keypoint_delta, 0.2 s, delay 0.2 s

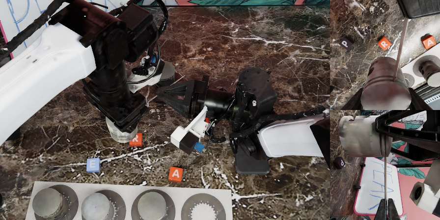R -14 558 339, -97 1 23, -1 -100 2, 2. L -100 553 282, -1 100 -3, 72 -1 -69, 59. Camera 713, -2 88 48, 100 2 0

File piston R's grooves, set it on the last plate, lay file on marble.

R500500500500495498500504498 L499501504480502546520499457
